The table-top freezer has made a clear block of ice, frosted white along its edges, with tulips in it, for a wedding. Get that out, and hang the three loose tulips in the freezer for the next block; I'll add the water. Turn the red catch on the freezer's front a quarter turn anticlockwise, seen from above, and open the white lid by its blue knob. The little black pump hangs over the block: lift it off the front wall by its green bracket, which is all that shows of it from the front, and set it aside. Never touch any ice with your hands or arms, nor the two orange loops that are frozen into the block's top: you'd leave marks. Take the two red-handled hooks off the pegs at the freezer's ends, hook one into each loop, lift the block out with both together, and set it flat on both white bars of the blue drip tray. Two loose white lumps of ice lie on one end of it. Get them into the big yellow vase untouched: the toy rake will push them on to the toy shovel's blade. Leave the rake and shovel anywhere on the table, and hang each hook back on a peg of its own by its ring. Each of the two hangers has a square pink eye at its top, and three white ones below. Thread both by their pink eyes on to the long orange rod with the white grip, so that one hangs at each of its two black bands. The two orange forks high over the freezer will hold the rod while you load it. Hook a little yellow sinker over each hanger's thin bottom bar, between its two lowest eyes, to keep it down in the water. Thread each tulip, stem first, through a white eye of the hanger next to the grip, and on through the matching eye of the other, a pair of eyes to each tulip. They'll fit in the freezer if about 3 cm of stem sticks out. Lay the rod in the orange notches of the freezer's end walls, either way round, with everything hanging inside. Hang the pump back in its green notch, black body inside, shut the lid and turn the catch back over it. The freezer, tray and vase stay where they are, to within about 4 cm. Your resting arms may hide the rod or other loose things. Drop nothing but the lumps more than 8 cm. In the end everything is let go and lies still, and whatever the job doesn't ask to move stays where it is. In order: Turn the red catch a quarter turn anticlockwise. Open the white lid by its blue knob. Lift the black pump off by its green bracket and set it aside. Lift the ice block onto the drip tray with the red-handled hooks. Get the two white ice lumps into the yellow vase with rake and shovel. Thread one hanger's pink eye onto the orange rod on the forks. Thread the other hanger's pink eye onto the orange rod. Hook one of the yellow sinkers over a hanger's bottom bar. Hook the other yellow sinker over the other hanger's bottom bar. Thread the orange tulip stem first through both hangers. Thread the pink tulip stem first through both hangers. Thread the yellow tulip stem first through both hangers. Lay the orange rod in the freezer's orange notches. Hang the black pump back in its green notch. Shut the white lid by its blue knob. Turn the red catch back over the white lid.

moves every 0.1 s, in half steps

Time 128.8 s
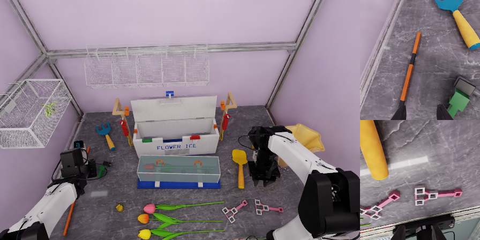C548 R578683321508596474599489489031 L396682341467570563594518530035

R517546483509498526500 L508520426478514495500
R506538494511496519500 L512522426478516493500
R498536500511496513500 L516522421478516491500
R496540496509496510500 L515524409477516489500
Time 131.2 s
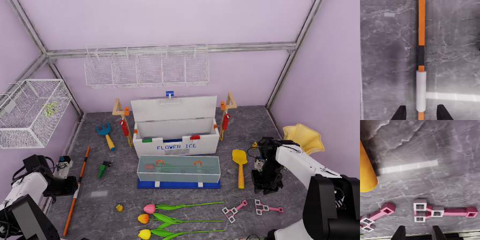C548 R580693318498598479599500489031 L385693322496595532599501511035

L496490510508502502500
L498492506
L500494502
L500494500
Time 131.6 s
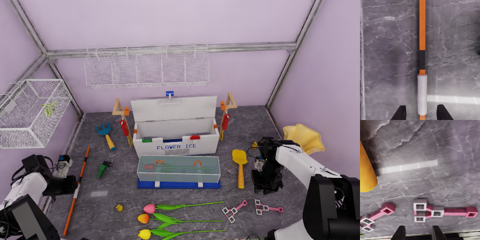C548 R580693318498598479599500489031 L385693324496594534599501511035

L500496500
hold
hold
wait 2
R500508498 L502508500498500498492
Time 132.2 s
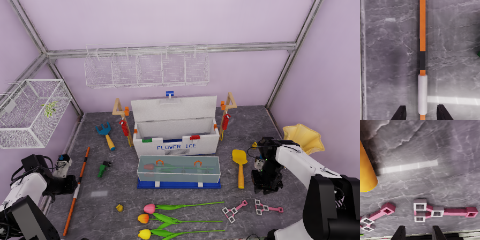C548 R580693318498598479599500489031 L385692324495594535599501511033

R500514496 L502516502498500498492
R502530490 L502532508
R502538492500502500500 L501544510
R502534496 L506550506
